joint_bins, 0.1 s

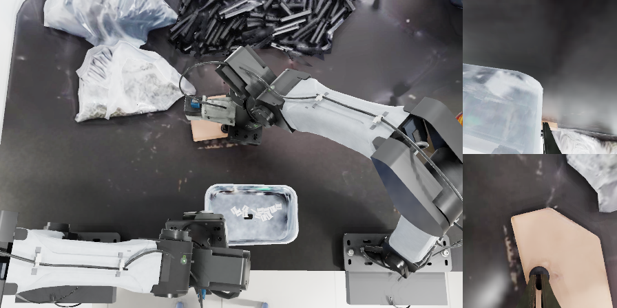R joints 47 109 65 -27 -15 -37, 244 9 33, 3 40 -92, 100 -6 1, 7. L joints -95 89 43 -36 -30 85, 64 45 47, 49 -17 -85, 0 98 -19, 6. Camera 1 1 865, 22 0 -98, 1 -100 0

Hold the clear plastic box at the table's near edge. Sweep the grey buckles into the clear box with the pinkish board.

128 128 128 128 128 128 11 128 128 128 128 128 128 0
